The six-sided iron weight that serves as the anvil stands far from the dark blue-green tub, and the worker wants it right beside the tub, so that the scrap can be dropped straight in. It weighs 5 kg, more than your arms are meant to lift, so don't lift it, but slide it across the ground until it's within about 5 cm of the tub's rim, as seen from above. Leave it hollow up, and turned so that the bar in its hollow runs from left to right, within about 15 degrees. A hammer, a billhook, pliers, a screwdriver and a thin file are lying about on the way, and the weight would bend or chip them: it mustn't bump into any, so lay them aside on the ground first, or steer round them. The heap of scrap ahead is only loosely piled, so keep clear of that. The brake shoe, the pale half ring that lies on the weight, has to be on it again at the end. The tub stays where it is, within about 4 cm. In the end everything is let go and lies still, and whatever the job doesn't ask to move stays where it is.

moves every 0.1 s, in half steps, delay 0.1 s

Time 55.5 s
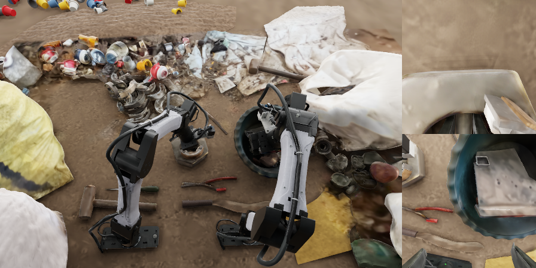C556 R558667352491594532597501524091 L500718377534594499519492402018

L705348447502550410490
L706348445502550410490
L706348445502550410490
L706346444501550409490
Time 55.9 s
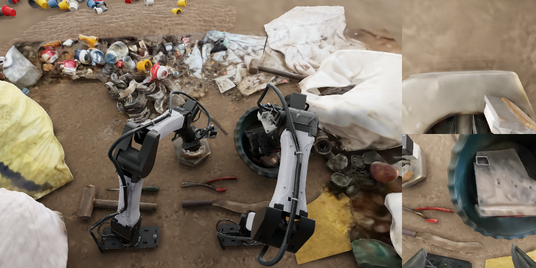C556 R558667352491594532597501524091 L502718377534594498517492402018

L706346444501550409490
L706346444501548409490
L704344441501548409490
L702344441501548409490
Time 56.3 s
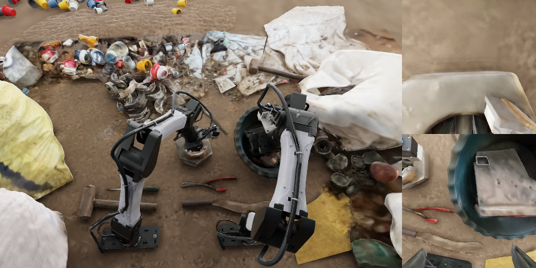C556 R558667352491594532597501524091 L505718377535594497514492401018

L704344439501548409490
L704342439501550409490
L705342437499550409490
L705342437499550409490
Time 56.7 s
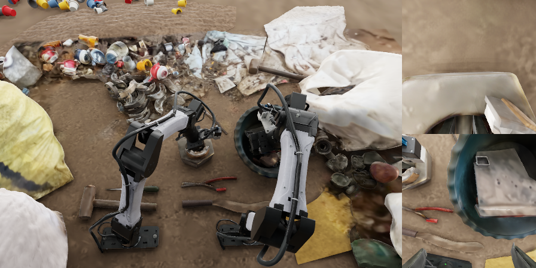C556 R558667352491594532597501524091 L507718377536593497512492401018

L703340437499548409490
L701342437498548411490
L701342437498548411490
L701342437500548411490
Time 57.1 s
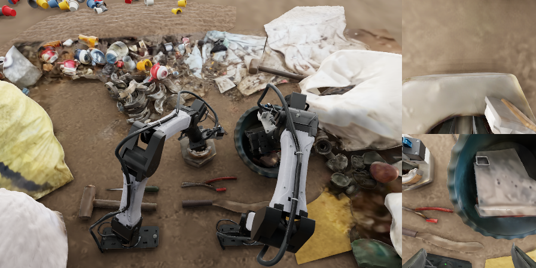C556 R558667352491594532597501524091 L509718377536593496511491401018

L717334435501550407490
L707340436500550413490
L707342436500550413490
L705340433500548413490
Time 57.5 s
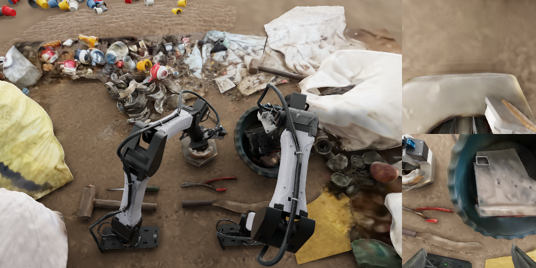C556 R558667352491594532597501524091 L512718377536593495509491401017

L699340433500548413490
L695340432500546415490
L500500500500500500490
L500500500500500500490
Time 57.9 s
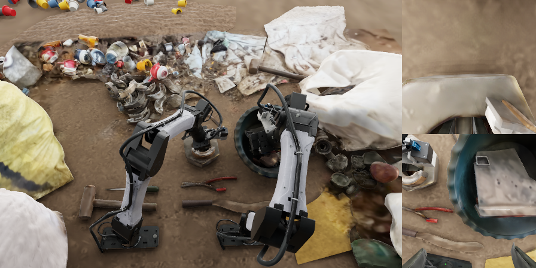C556 R558667352491594532597501524091 L513718377537593495508491401018

L510496497
L517494496
L527492493499506490490
L542488487500510486490
L558472485501514478490
L575454483501518470490
L591438480502522462490
L605422476505524456490
L614412473506528450490
L622402470506532446490
L631390467507534442490
L641380464507538436490
L648374459508542434490
L654368456506544430490
L661362450506546428490
L667358447507548424490
L674354442505550422490
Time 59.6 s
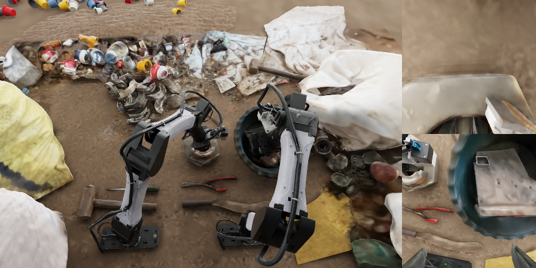C556 R558667352491594532597501524091 L513718377537593494507491401018

L680350439506554418490
L689344433504556414490
L696340426504556412490
L698338428504556410490
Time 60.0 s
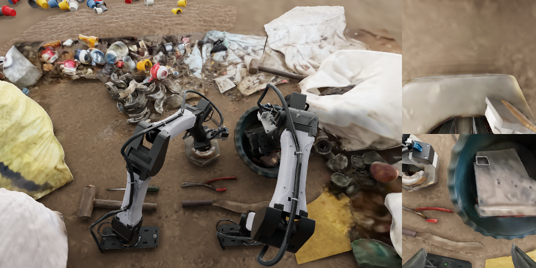C556 R558667352491594532597501524091 L514718377537593493505491401018

L700338429502554410490
L698338426500552411490
L694338426498550411490
L692338424496550411490
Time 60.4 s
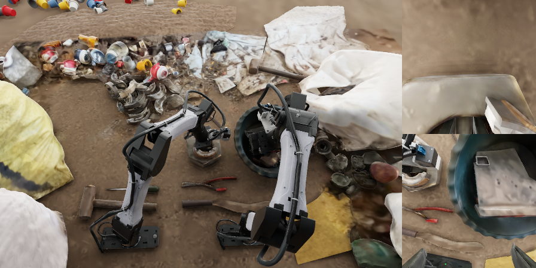C556 R558667352491594532597501524091 L517718376537593493502492400018

L690338424496548411490
L692336424496548411490
L692338422496548413490
L694336422496550413490
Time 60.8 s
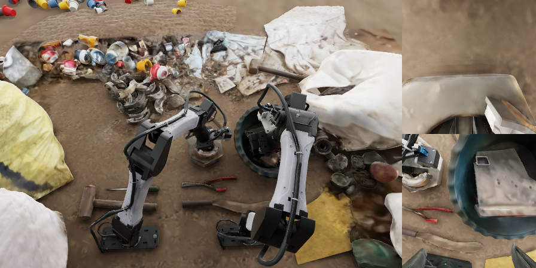C556 R558667352491594532597501524091 L518718376537592492501492400018

L694336422496550413490
L637390450497532437490
L577444477498514464490
L538474488498506480490
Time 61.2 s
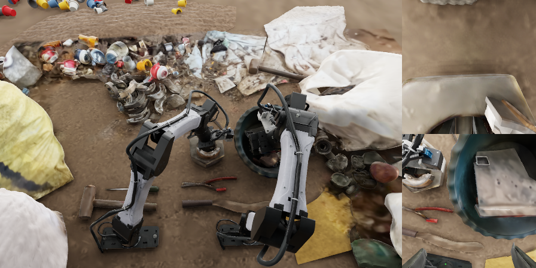C556 R558667352491594532597501524091 L519718376537592492499491400018

L500504498498496496490
L504502496499498494490
L506502497499498494490
L511500493497500494490
L511502493497500494490
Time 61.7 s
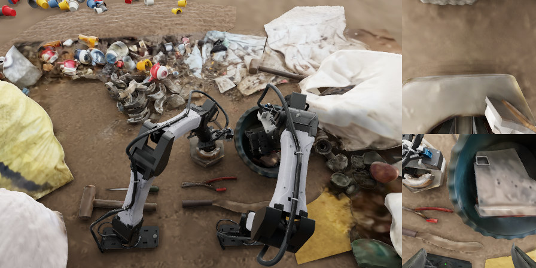C556 R558667352491594532597501524091 L519718376537592492499492400018

L511500493499500494490
L511500493499500494490
L511500493499500494490
L511500493499500494490
L511502493497500494490
L511502493499500494490
L511500493499500494490
L511500493497500494490
L511500493499500494490
L511496495499500494514
L510490497500502496509
L510486497500502496506
L512478497501502492500
L506456503501502490500
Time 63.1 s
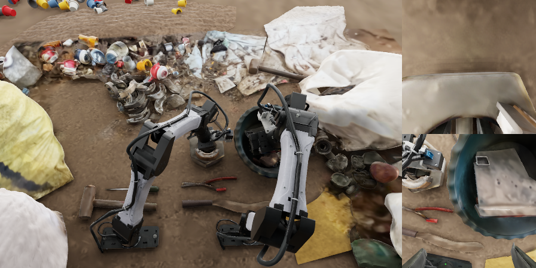C556 R558667352491594532597501524091 L518719376535593492500491400026

L499436506501502490500
L494408517506504487500
L489382525508502485500
L483356526510502481508
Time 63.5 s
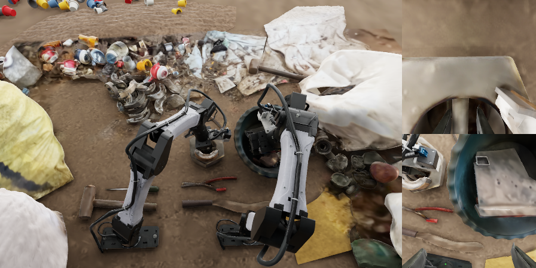C556 R558667352491594532597501524091 L513715375531594487501486401026

L479334528515500478508
L470318519525492477540
L461308506533486476540
L468320494533486478540
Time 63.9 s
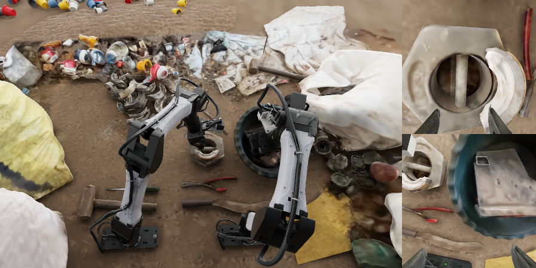C556 R558667352491594532597501524091 L504700377531595490505487401070

L471350487526486481522
L485404488516490486510
L497440494510492487500
L505452495508496487500
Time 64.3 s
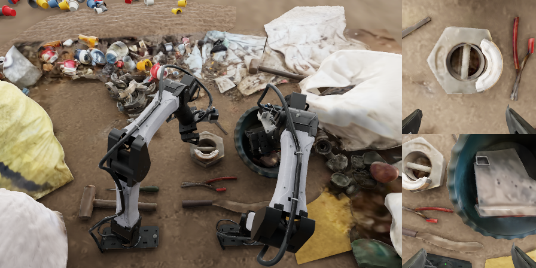C556 R558667352491594532597501524091 L500686376533594499509496400091

L507452495508496487500
L509450495508496485500
L509450495508496485500
L509452495508498487500
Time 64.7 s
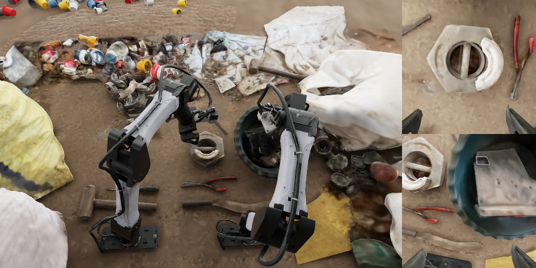C556 R558667352491594532597501524091 L500685376533594500510496401091

L509462495505500489500
L508478497503500490500
L508490501
L504496500
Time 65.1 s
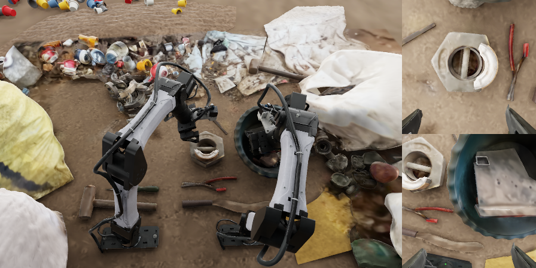C556 R558667352491594532597501524091 L500681375538593502511497401091

L504498502
hold
hold
hold
hold
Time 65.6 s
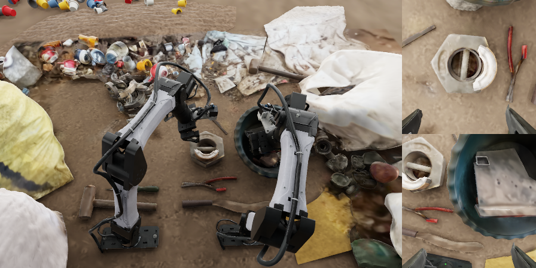C556 R558667352491594532597501524091 L501681375539592502511497401091

hold
hold
hold
hold
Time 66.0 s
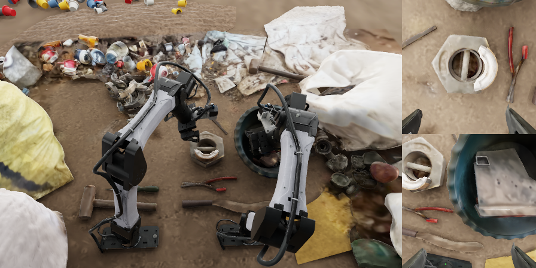C556 R558667352491594532597501524091 L501680375539592502511498401091

hold
hold
hold
hold
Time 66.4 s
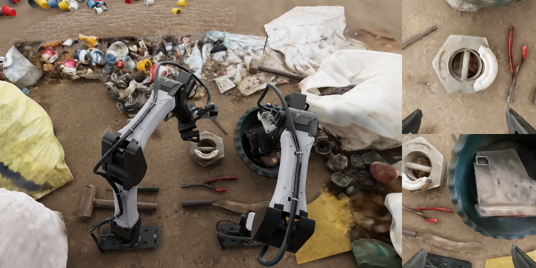C556 R558667352491594532597501524091 L501680375539592502511498401091

hold
hold
hold
hold
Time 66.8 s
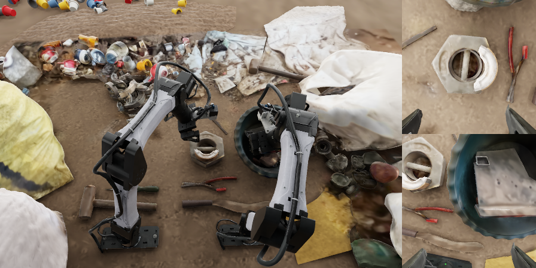C556 R558667352491594532597501524091 L501680375539592502511498401091

done
